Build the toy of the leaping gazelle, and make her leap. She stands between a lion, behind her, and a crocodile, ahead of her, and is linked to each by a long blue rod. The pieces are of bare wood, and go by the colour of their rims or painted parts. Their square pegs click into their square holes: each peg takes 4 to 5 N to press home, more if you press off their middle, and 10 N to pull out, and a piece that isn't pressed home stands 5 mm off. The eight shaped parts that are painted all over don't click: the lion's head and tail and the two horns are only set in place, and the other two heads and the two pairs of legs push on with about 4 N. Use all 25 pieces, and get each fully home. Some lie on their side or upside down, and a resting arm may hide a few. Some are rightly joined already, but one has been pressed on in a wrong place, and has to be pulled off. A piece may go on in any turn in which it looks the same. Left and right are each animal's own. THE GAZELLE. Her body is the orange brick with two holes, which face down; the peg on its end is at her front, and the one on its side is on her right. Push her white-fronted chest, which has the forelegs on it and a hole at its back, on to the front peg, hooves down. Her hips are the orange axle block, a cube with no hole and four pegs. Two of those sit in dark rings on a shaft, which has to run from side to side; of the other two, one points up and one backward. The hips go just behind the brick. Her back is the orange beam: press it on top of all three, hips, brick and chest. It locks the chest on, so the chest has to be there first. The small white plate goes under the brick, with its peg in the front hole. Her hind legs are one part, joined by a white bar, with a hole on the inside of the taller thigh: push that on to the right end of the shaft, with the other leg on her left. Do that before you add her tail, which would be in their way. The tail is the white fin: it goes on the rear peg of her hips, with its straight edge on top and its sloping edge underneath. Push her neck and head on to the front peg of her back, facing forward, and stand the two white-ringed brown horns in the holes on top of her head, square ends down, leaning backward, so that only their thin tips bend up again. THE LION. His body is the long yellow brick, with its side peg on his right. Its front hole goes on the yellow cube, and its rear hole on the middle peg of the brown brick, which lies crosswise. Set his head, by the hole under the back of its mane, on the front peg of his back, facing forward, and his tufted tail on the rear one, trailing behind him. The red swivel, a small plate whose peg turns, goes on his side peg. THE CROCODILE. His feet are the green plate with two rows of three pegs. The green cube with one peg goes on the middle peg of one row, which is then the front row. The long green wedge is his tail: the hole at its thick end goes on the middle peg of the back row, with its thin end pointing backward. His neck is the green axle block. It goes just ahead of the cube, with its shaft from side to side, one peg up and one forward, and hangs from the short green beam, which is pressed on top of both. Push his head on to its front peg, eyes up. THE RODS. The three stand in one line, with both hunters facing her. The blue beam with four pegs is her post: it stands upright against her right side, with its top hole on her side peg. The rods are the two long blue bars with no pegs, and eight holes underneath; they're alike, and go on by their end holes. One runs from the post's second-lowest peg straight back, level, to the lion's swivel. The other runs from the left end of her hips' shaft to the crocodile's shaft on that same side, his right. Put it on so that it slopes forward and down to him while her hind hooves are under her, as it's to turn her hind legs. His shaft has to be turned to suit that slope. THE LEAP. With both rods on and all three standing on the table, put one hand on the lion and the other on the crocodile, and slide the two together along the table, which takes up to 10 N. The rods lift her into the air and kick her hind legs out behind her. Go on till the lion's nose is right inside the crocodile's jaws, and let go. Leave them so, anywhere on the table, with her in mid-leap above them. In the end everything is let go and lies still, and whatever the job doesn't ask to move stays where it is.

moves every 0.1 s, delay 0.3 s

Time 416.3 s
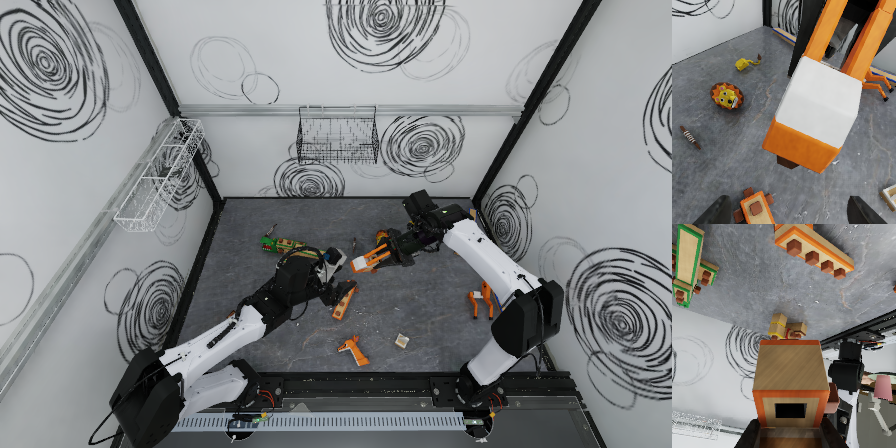C550 R527665353427568493531523408031 L510673345576539552559492420064

R506514508500503496490 L462548481506461501500
R507514507500503495490 L465536486508469500500
R507514507500503495490 L472528491509478499500
R506512506499503496490 L477519504507484500500
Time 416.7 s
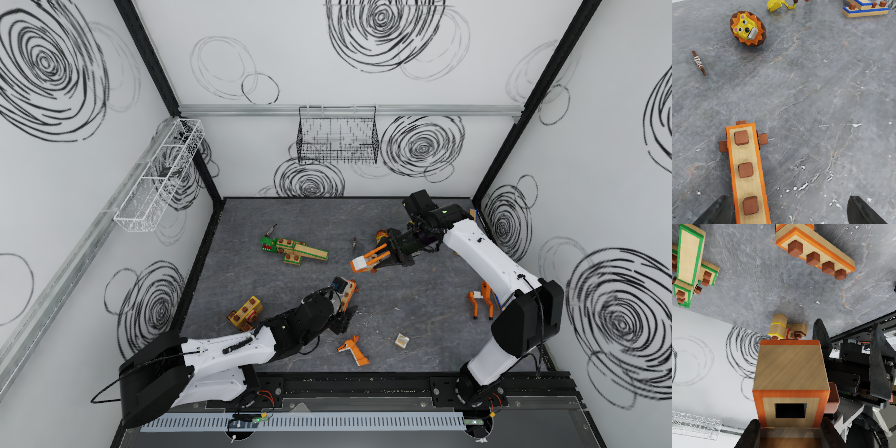C550 R526665354427568493531524408031 L508696334554549568580494441064

R505510506499502497490 L480518511504488502500
R505510505499502497490 L484511511503491502500
R505510505499502497490 L486506507502493501500
R504510505499502497490 L486503505502494501500
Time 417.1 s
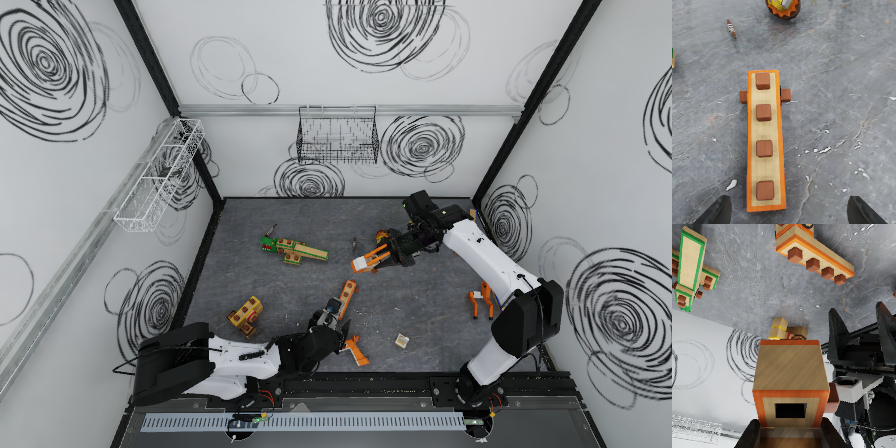C550 R527666354428569494530523408031 L504704331545547576587499450064

R504510505499502497490 L485504504502494502500
R504510505499502497490 L484505503502494502500
R504510505499502497490 L484506503501494503500
R504510505499502497490 L484507503501494503500
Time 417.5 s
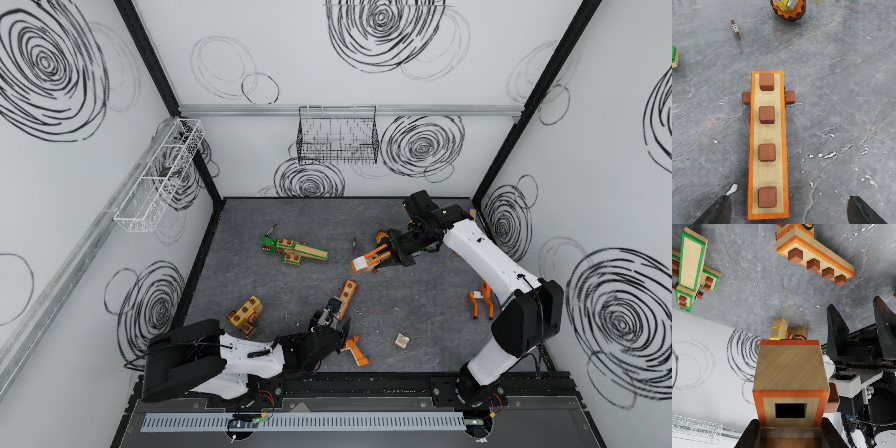C550 R527666354428569494530524408031 L504705332544545578588498452064

R504509504499502497490 L484507503501494503500
R502508503 L484507503501494503500
R501506502 L484508502501495503500
R500505502 L484508502501495503500
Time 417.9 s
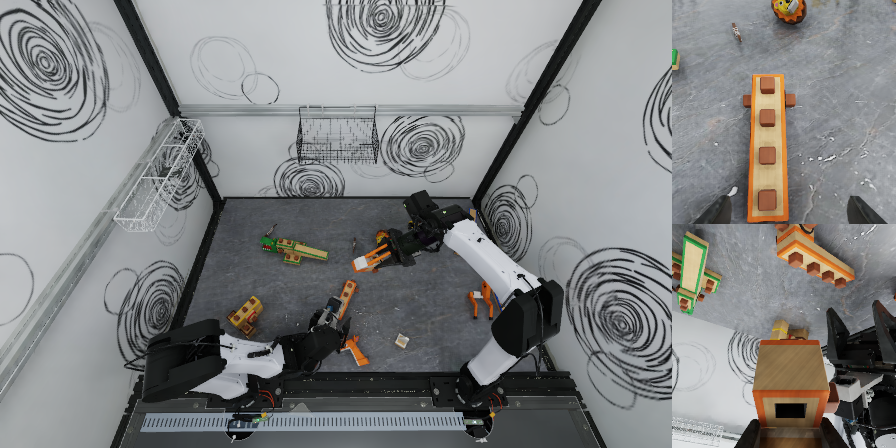C550 R528667355429570495530523407031 L504705332544545578588498452064

R500504502 L484508502500495503500
R500504501 L484509502500495504500
R500504501 L484509502500495504500
R500504501 L484509502500495504500
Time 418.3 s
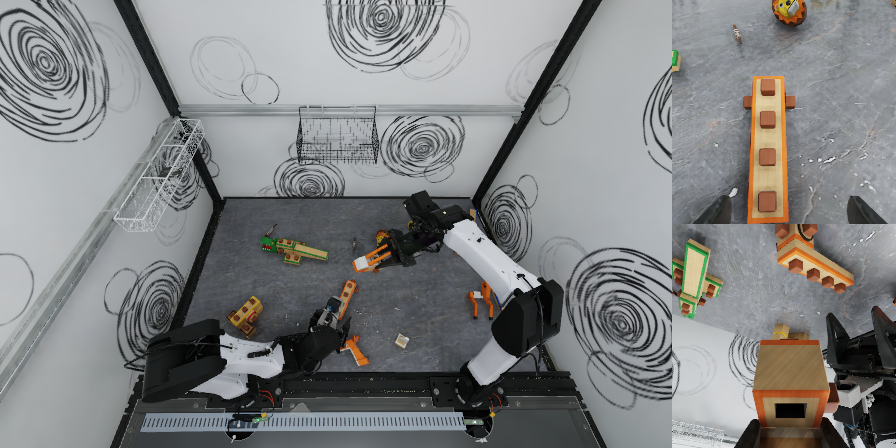C550 R528667355430571495530523407031 L505704332544544578588498452064

R500504501 L484509502500495504500
R500504501 L484509502500495504500
R500504501 L485508502500495504500
R500503501 L489506501500496503500
L493503501
L495502500
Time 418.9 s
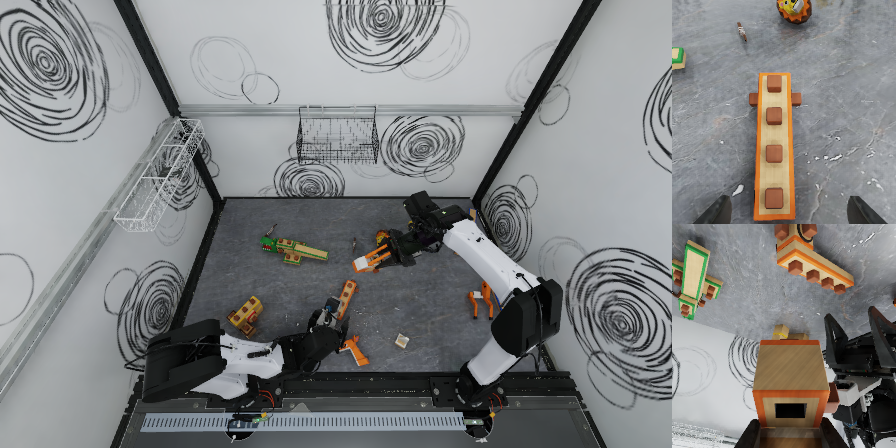C550 R528668355430571495530523407031 L502706333541545579589500454064

L496502500
L496502500
L497502500
L497502500
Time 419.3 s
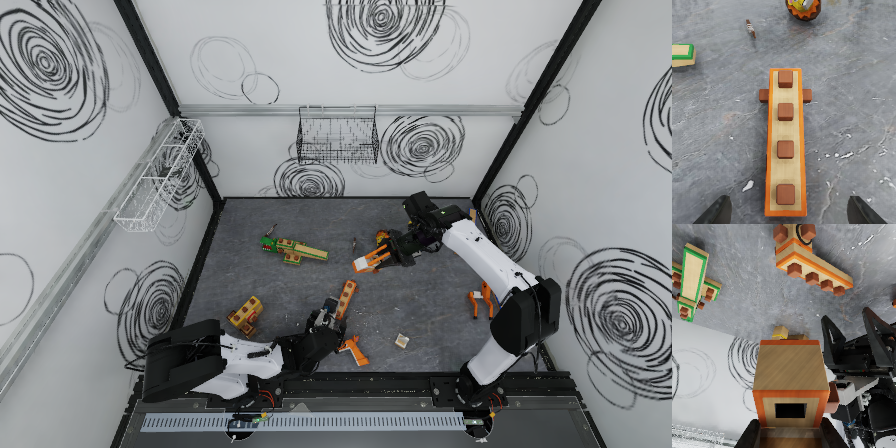C550 R528668355430571495529522407031 L501706333540545580590500456064

L501504505
L504507511
L508510518
L514507521
L518498516502503496500
L521493515503504494500
L521493513503504494500
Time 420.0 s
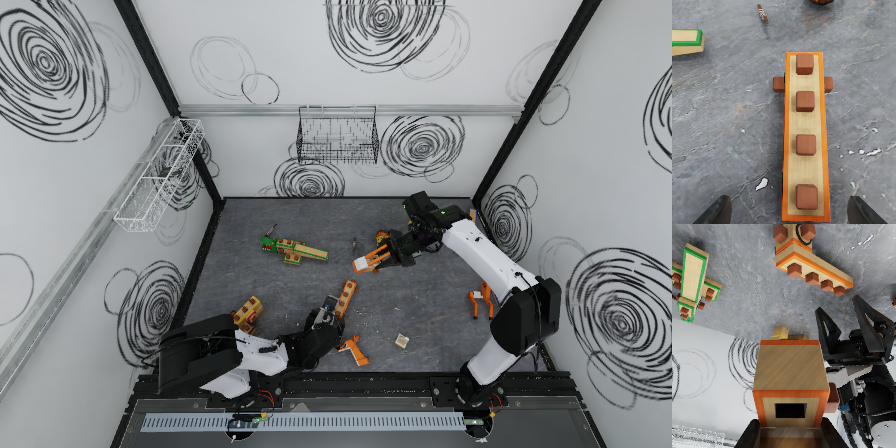C550 R528668355430571495529522407031 L499711336534548581591504459064

L518496514502504496500
L517497512502504496500
L516496511502504496500
L516496510502504497500
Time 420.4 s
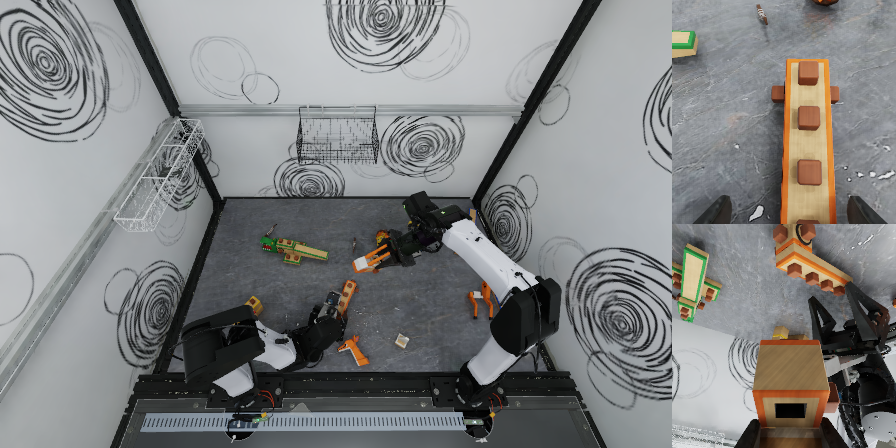C550 R528668355430571495529522407031 L502713341534547581591503460064

L515496509502504497500
L514496509502504497500
L513497508501503498500
L512496506501503498500
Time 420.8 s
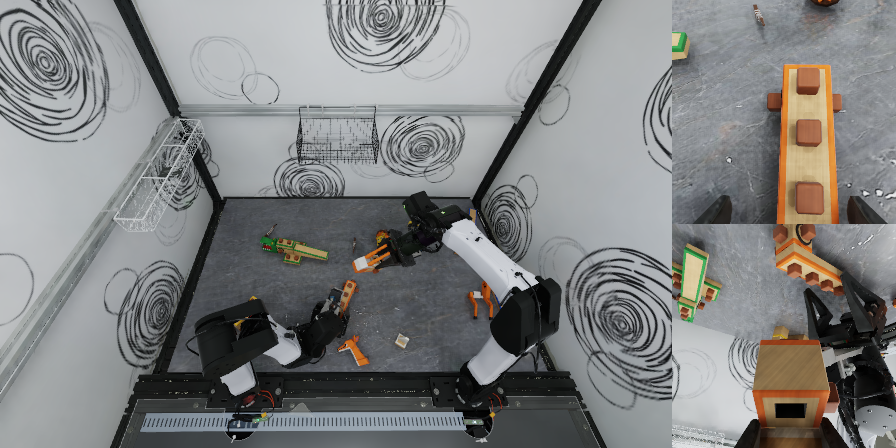C550 R528668355430571495529522407031 L504714344535547581591502459064

L511494503501503498500
L509495502501503498500
L508496501501503498500
L508496501501503498500
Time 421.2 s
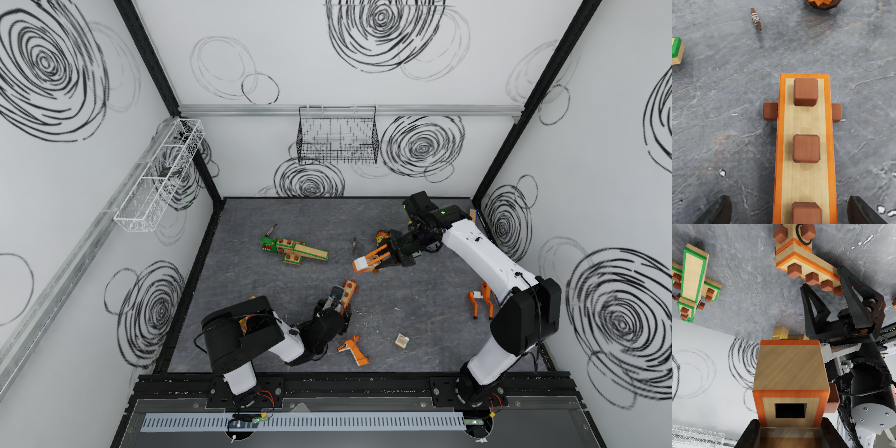C550 R528668355430571495529522407031 L505715346536546581591502459064

L508496501501503499500
L507497501501503499500
L507497501501503499500
L507497501501503499500
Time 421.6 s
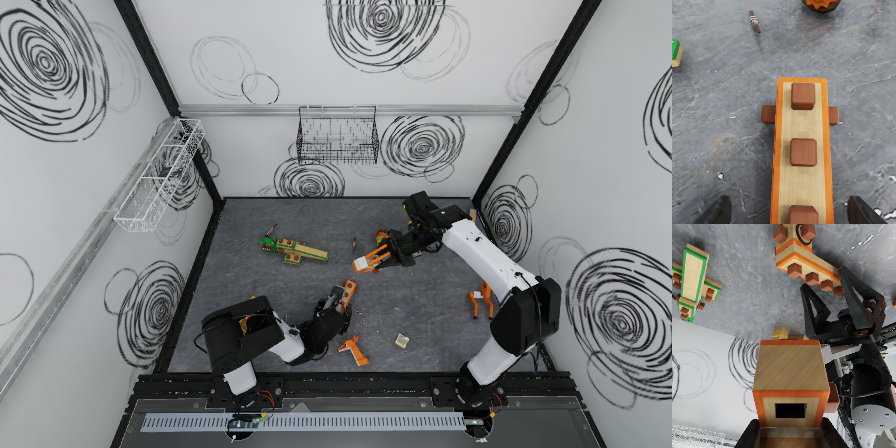C550 R528668355430571495529522407031 L505714346536546581591501459064

L507498501
L507498501
L507498501
L507498500
L507498501
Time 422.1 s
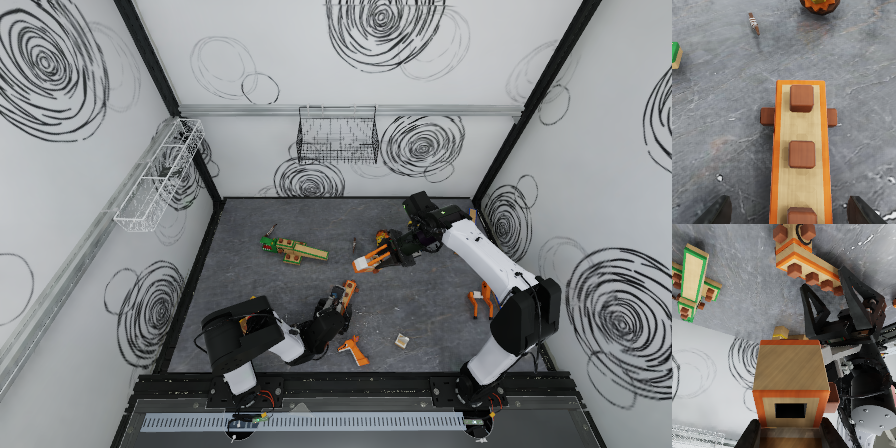C550 R528668355430571495529522407031 L506714346536545581591501459064

L507498501
L507498501
L507498501
L507498501
L506497501
L506497501
L505497501
L505497501
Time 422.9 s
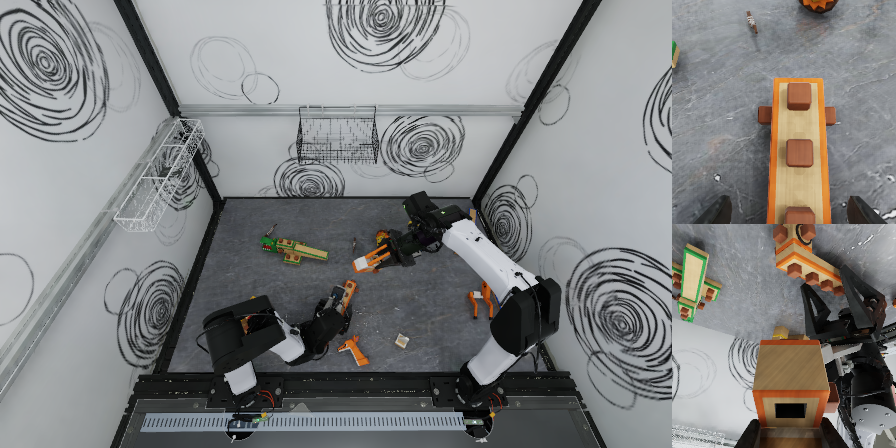C550 R528668355430571495529522407031 L506715346537546581591502458064

L505497501
L505497501
L505497501
L508495500
L511493500
L509495500
L505499499
L500502498
L498503498
L498503497
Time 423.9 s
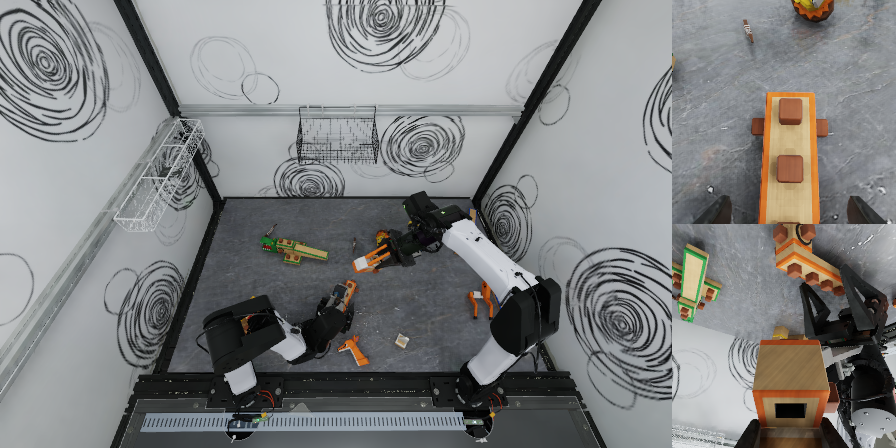C550 R528668355430571495529522407031 L508713347538544581591500458064

L498504497
L498504497499501501460
L498504497499501501460
L498503497499501501473
L498504497499501501488
L498504497499501501488
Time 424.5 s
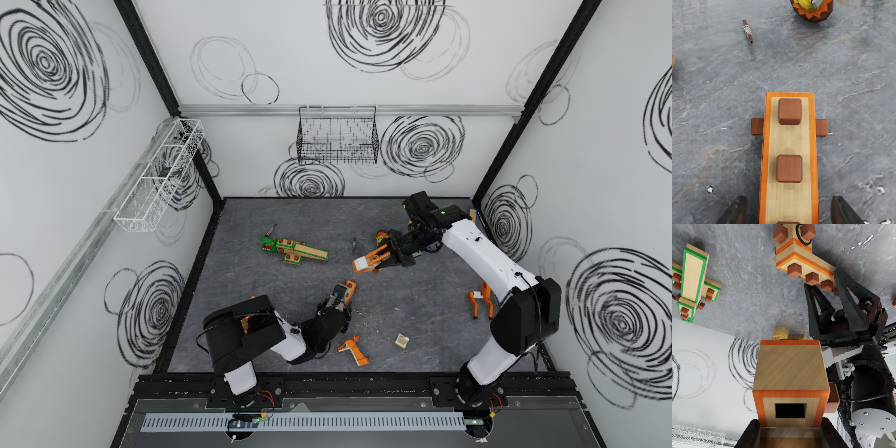C550 R528668355430571495529522407031 L508713347538544581590500457031

L498504497499501501488
L498504497
L498504497
L498503498
L498503498
L498503498
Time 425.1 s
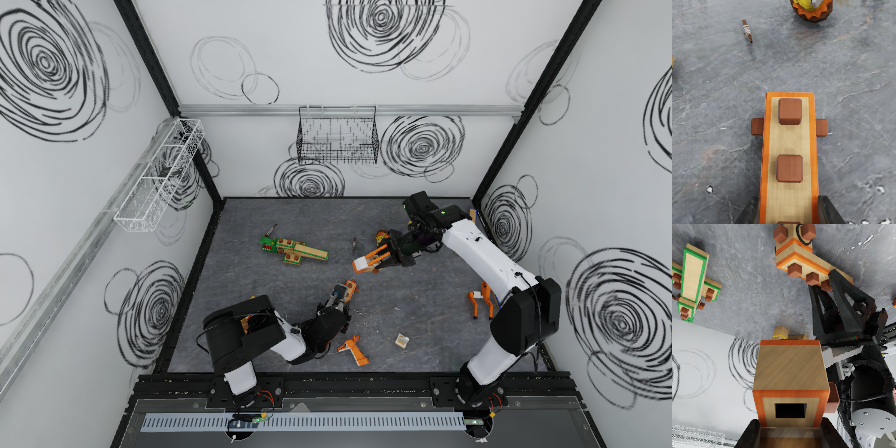C550 R528668355430571495529522407031 L508713346538544581590500457031

L498503498
L498504498
L498504498
L498503498
L498503498
L498504498
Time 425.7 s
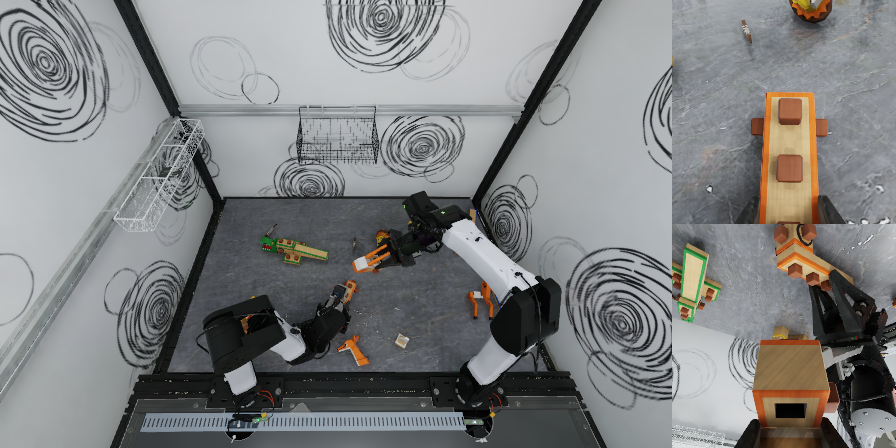C550 R528668355430571495529522407031 L508713346539544581590500457031

L498504498
L498504498
L498503498
L498503498
L498504498
L499503498
L498503498
L498503499
L498503499
L498503498
L499503498
L498504498
L498503499
L498503498
R502484493512493507490 L497498498498500503490
R504469487523486514490 L496492497496500504490
R510453475535481520490 L502477497495500496490
R512437467544477524490 L510462500495499486490
R514435459549476524490 L524446504493499469490
R513440456551476523490 L533436505491499456490
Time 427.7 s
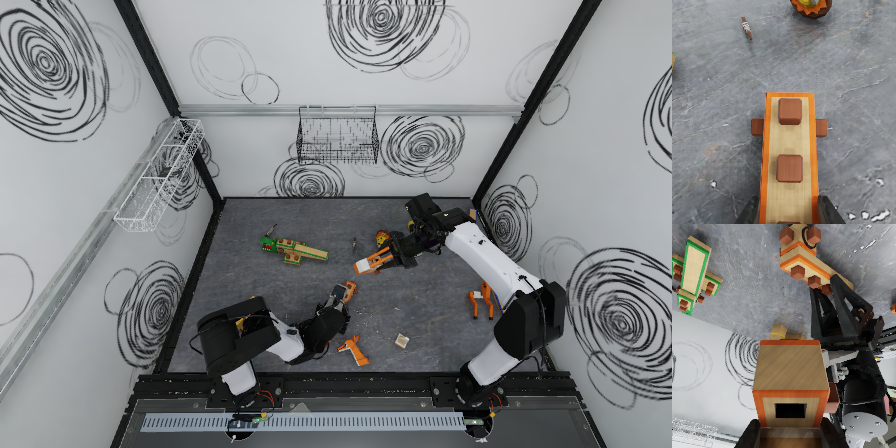C550 R530667353428569497533531411031 L507712345538546580590501456031

R513452454551477521490 L535432504487500448490
R513458453552478519490 L535428501485502445490
R510465458550481516490 L532422499484505443490
R508469462547484514490 L531415496484507441490
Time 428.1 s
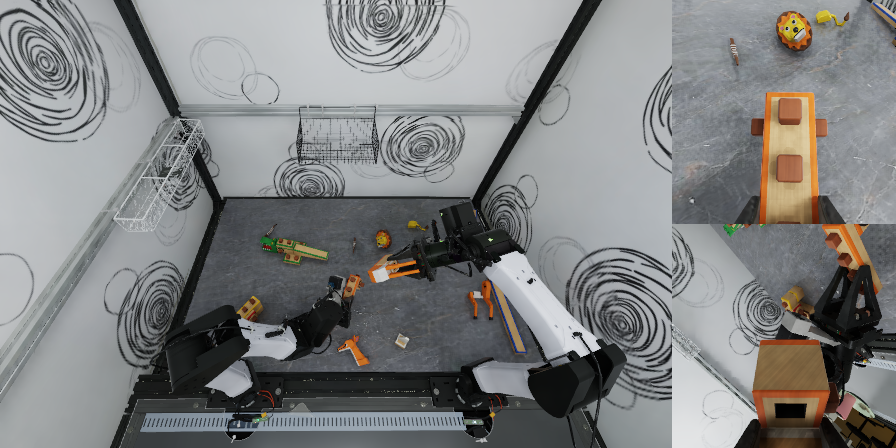C550 R536650340415552510537572442031 L511699345549541577587475458031

R500478475536489510490 L527409493484510440490
R493486487525493507490 L525404490485513439490
R487492497515494505490 L520406486484517440490
R485496501509495503490 L516409482484520442490
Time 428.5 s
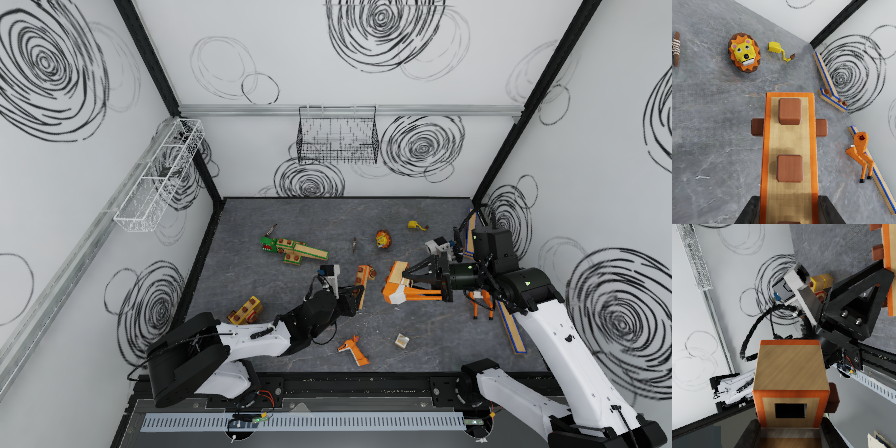C550 R540641325408534517532594489031 L519681344569525567558425468031

R489498502506497502490 L510414477484523445490
R494497501505498502490 L505416473485526448490
R497497501505499502490 L499428475489522458490
R498494500505500502490 L495440479493519467490
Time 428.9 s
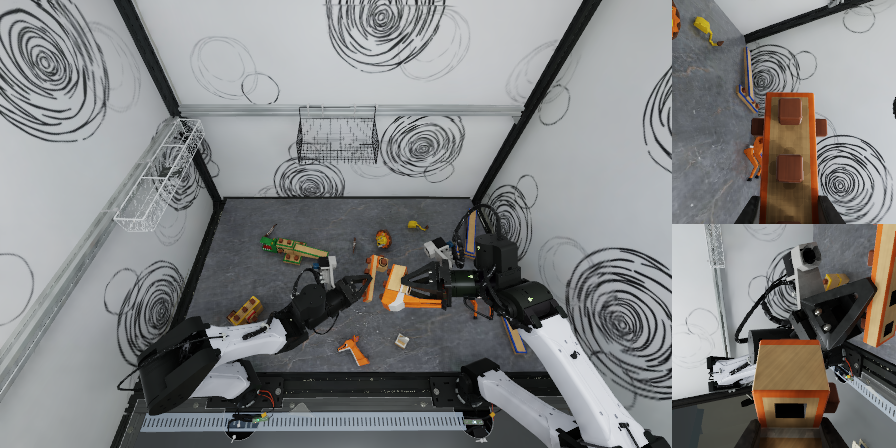C550 R537641324406530514530595498031 L524664341583501555512402484031

R498493499505500502490 L495456483497513477490
R498493499505500502490 L495467488500508485490
R498493499505499502490 L496475491502505490490
R498494499505499502490 L496478493503503492490
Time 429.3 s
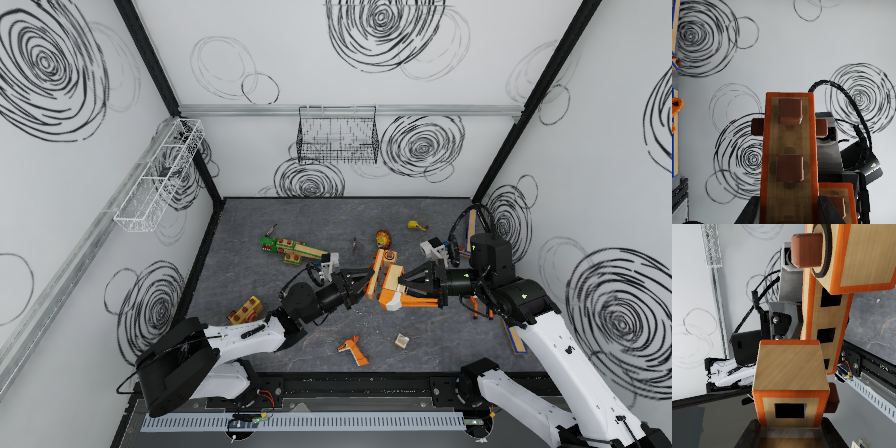C550 R537642325406531514531595497031 L524651337589481542480402499031

R498494499505499501490 L496478494503502493490
R498494499505499501490 L496479495504501493490
R499494499505499501490 L496479495504501493490
R499494499505499501490 L496480495504501493490
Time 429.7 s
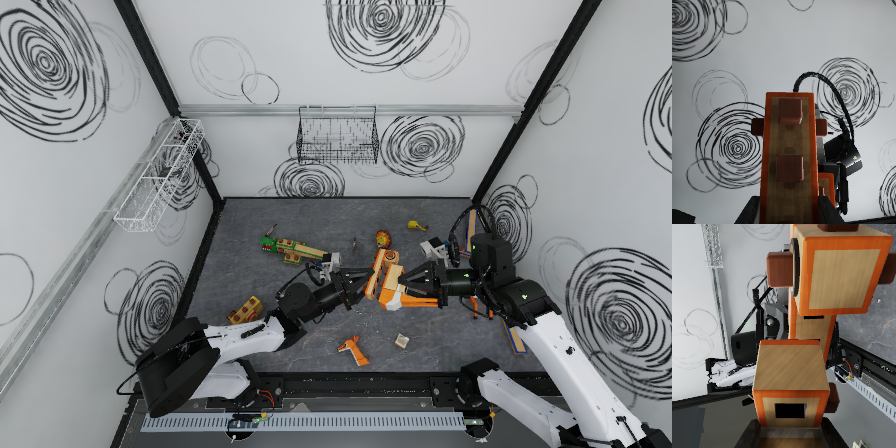C550 R536642324406530514530595497031 L524650336589479540477403502031

R498494499505499501490 L496480496504501494490
R498494499505499501490 L496481496504501494490
R499494499505499501490 L496481496504501494490
R499494499505499501490 L496481496503500494490
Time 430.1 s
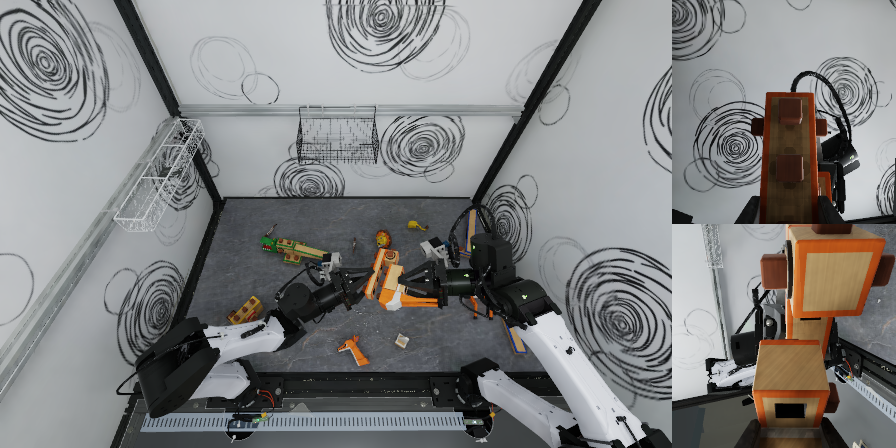C550 R536642324406530514530595497031 L524650336589479540476403502031

R499494499505499502490 L496481496503500494490
R499494499505499502490 L496481496503500494490
R498494499505499501490 L496481496504501494490
R498494499505499501490 L497482496504501494490
R499494499505499501490 L497483496503501495490
R499494499505499501490 L497485497503500495490
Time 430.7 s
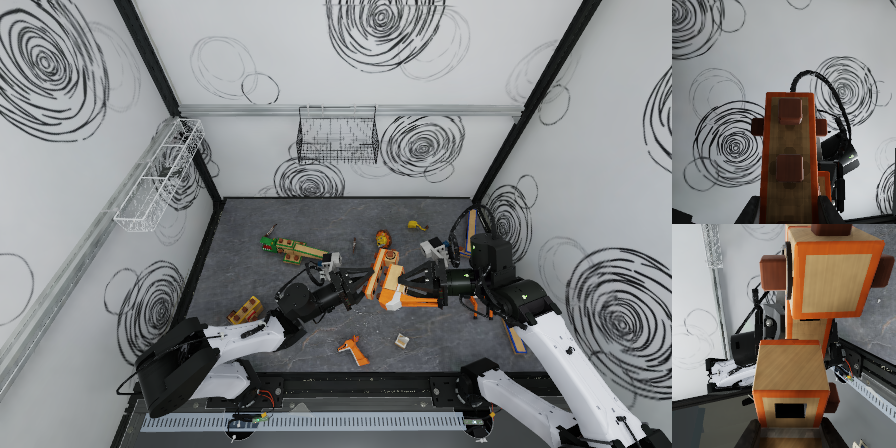C550 R536642324406530514530595497031 L524650336589478539476403502031

R499494499505499501490 L497486497503500496490
R498494499505499502490 L497486497503500496490
R499494499505499502490 L498486497503500496490
R499494499505499501490 L498487497503500496490
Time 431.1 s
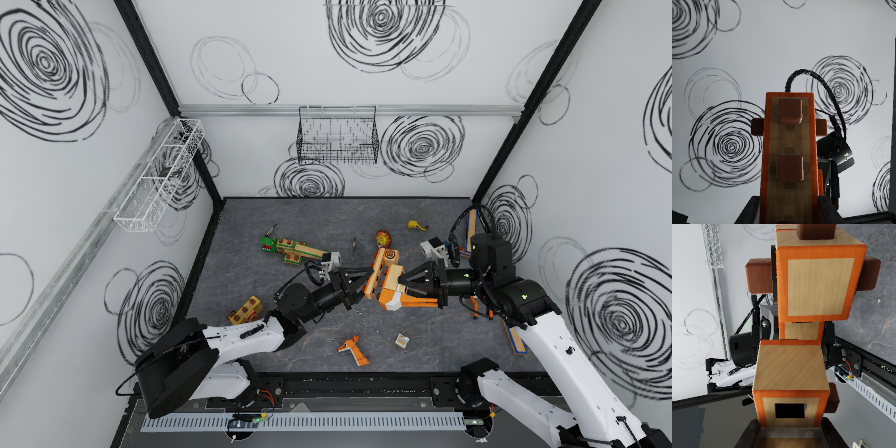C550 R536642324406530514530595497031 L524648335589477539474403501031

R499495499505499501490 L498487497503500496490
R499495499505499501490 L498487497503501496490
R499495499504499501490 L498487497503501496490
R501500504502501501490 L498487497503500496490
R503505508500502500490 L498487498502500496490
R503506508 L498487498502500496490
R503507510 L498488497502500496490
R502506508501500501490 L498488497503501496490
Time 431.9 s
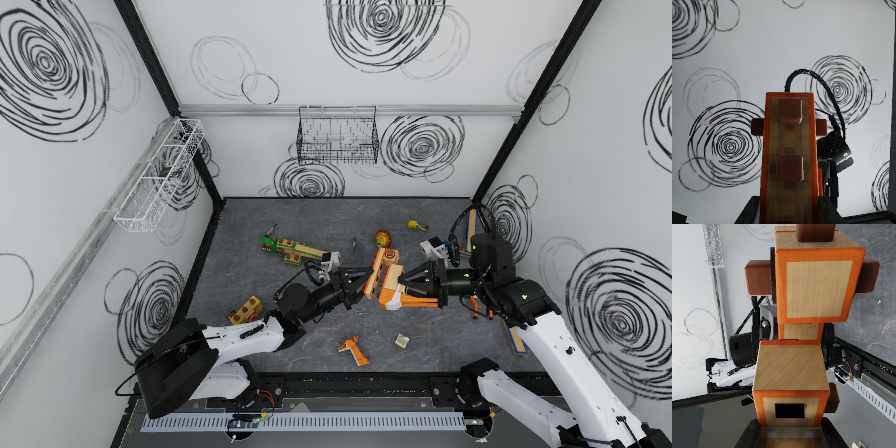C550 R537642325406530515530595498031 L524648335589477539474403501031

R501504506 L498488497503501497490
R500501502502499502490 L498488497503501497490
R499498501503499502490 L498488497503500496490
R496492500506497503490 L498488497503500496490
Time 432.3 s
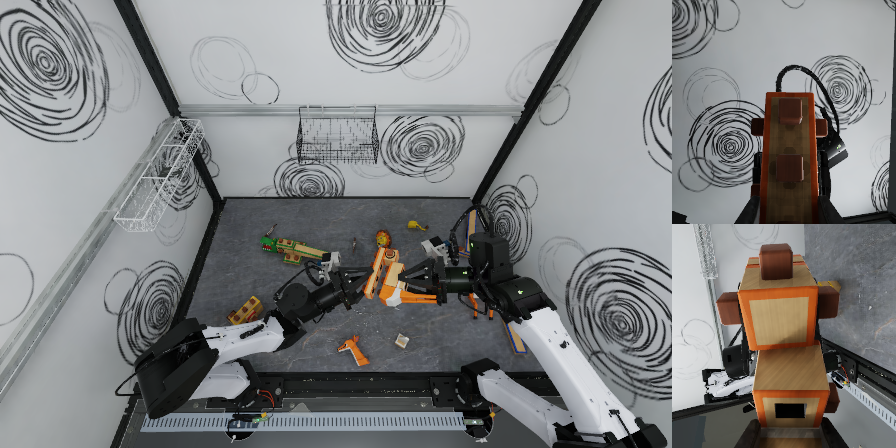C550 R538645328407532516531595494031 L524648335589477539474403501031

R493486499508494504490 L498487497503500496490
R493486499508495504490 L498488497502501497490
R494487500508496504490 L498489497502501497490
R496486499508497504490 L499488497502501497490
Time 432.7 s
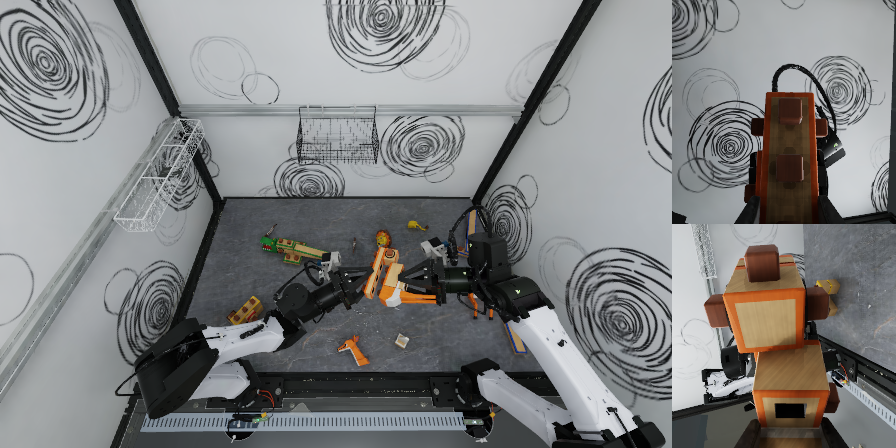C550 R538645328406532516531595494031 L524648335589476539474403501031

R497487498507497503490 L499489497502501497490
R497488498506497503490 L499489497502501497490
R498489498506497503490 L499489497502501497490
R498488498506497503490 L499489497502501497490
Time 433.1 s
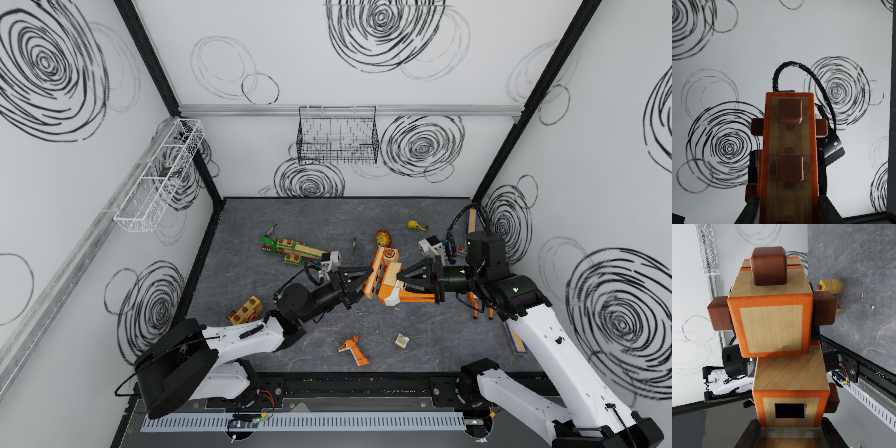C550 R537645329406531515530595496031 L523648335589476539474404501031

R498489498506497503490 L499489497502501497490
R497489498506497503490 L499489497502501497490
R497489498506498503490 L499490497502501497490
R498489499505498502490 L500492498502500498490
R498490499505498502490 L500493498
R498490499505498502490 L500493499
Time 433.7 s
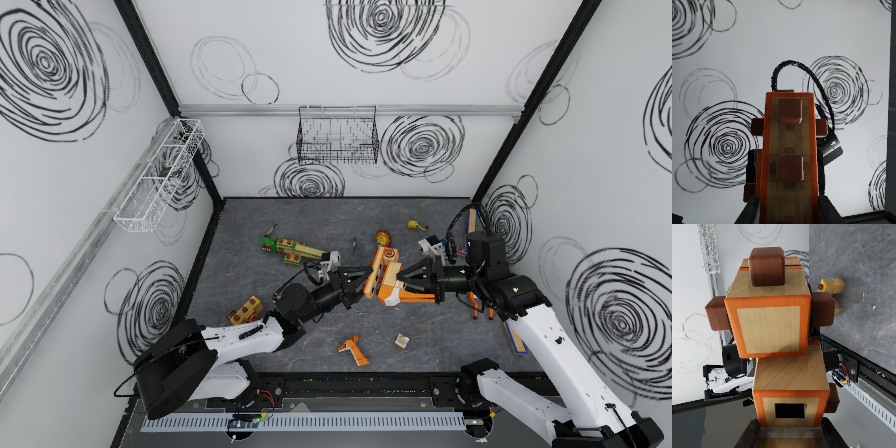C550 R537645328406530514530595497031 L523647335589475539473404501031

R498490499505498502490 L499493499
R498490499505499502490 L500493499
R498490499505499502490 L500494499
R498490500505499502490 L500494499
R498490500505499502490 L500495500
R498490500505499502490 L500495499
R498490500505499502490 L500495499
R498490500505499502490 L500494499
R499491500505499502490 L500495500
R499492500504499502490 L501495500
R500493500503499501490 L501496499
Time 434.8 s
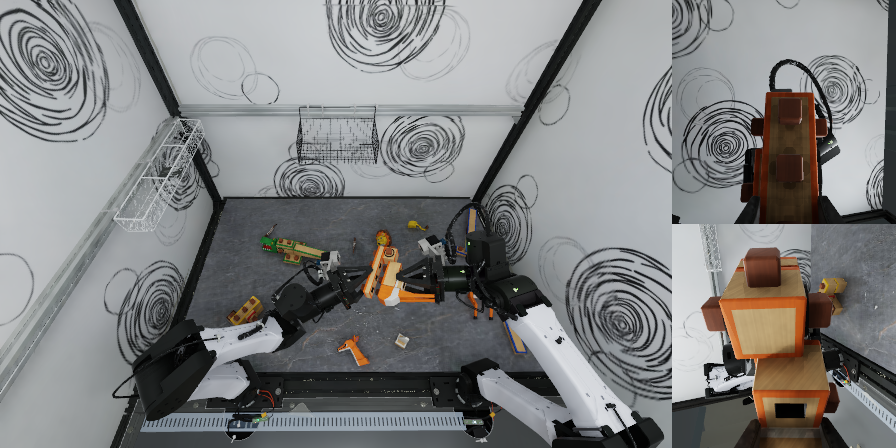C550 R536644328405529514529596498031 L523646335588474539472404500031

R500493500503500501490 L501497499
R500494500503500501490 L501497500
R500496500 L501497500
R500496500 L501497500
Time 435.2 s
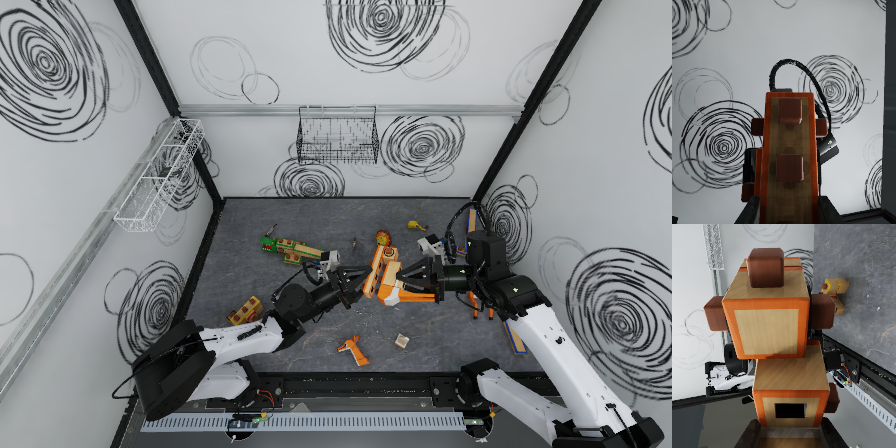C550 R536643328405529514529596500031 L523646335588474539472404500031

R500499498499500499490 L502497499
R500501496497500498490 L502497499
R501501497497500498490 L501497500
R501503497496500498490 L501497500
R500500500499500499490 L501497500
R499496502502500500490 L501497500
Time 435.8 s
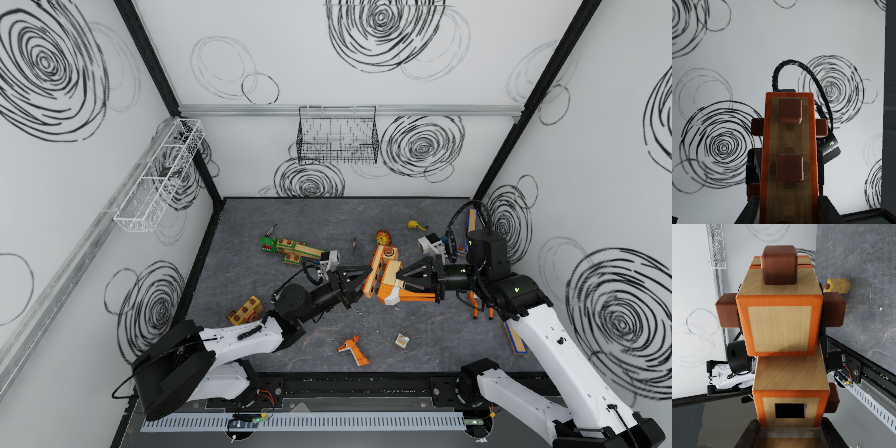C550 R536642328405528513529596500031 L523646335588474539472404500031

R499495502 L501498501
R499496502 L501497500
R499498501 L501497500
L501497500
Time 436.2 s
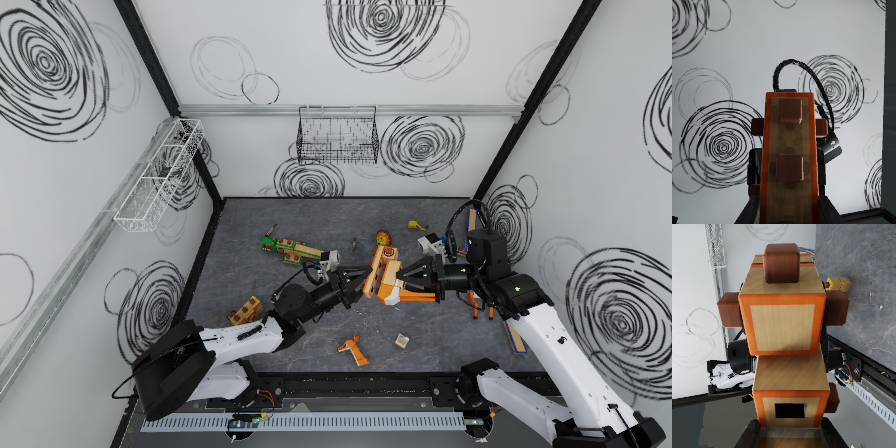C550 R536642328405529513529596500031 L523646335588474539472404500031

L501497500
L501497500
L501497500
L501497501
L501497501
L501498501
L501497501
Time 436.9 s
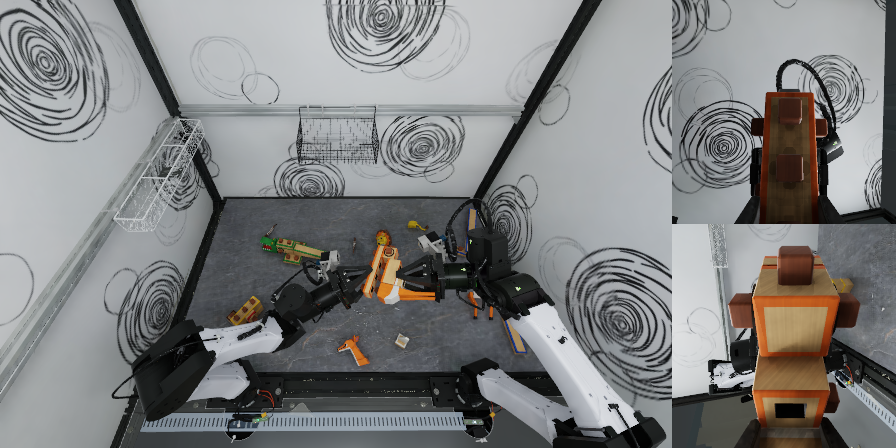C550 R536641328405528514529596501031 L523646335588474539472404500031

L501497500
L501497500
L501498501
L501497501
L501497501
L501497501
L501497501
L501497501
L501498500
L501498501
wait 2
R500500501
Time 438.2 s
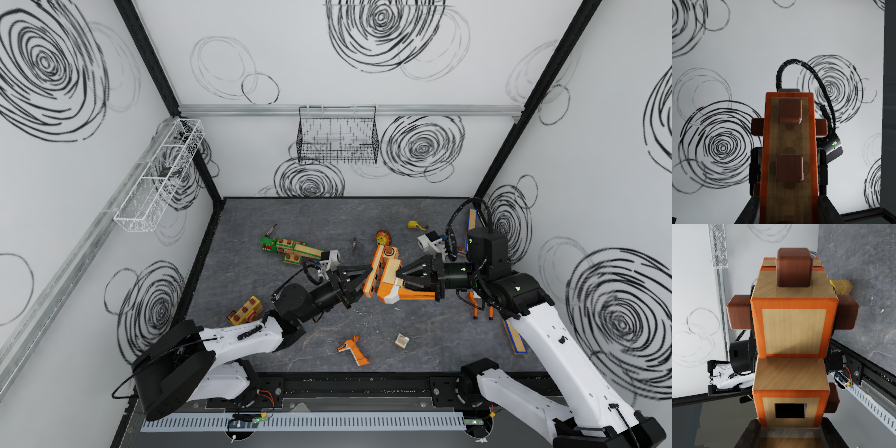C550 R536641328405529514529596502031 L523645335588473539471404499031

R499500501
R498500501
R498501501
R497500502499499500490
R497500502
R497500501
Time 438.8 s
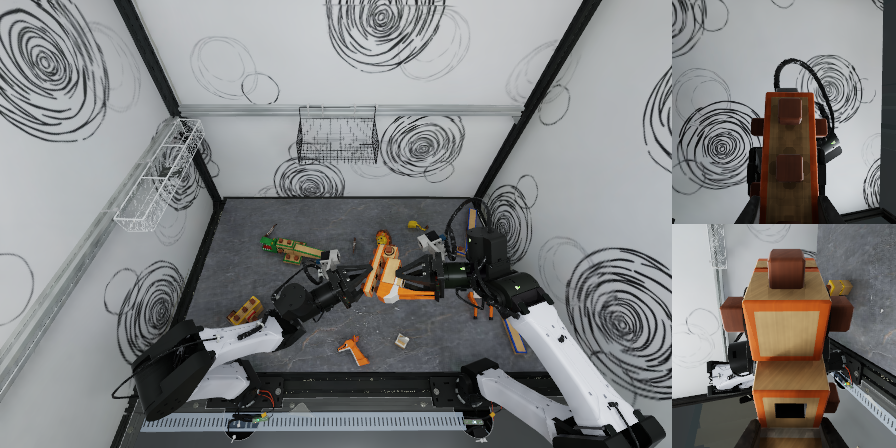C550 R535641329405529514529596501031 L523645335588473539471404499031

R497500501
R497499501
R496499501500498501490
R495500501
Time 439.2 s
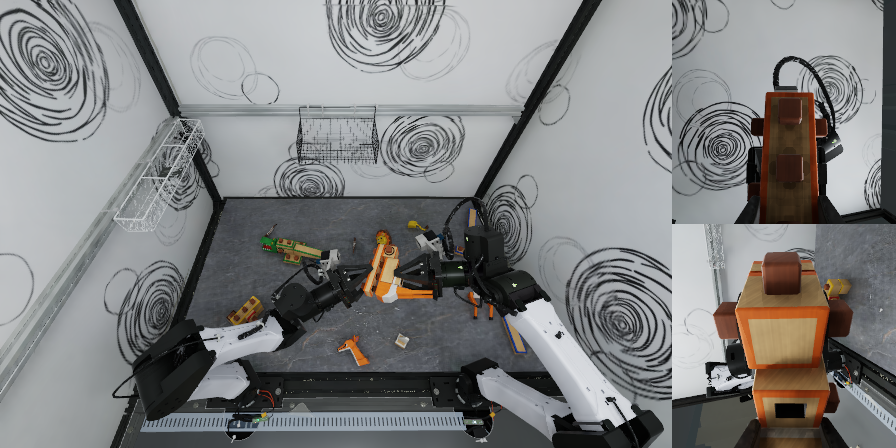C550 R535642329405529513530595501031 L523645335588473539471404499031

R494501501
R495506500499501499490 L501500497
R496511500498503497490 L501500497
R495506494498500500490 L502501496
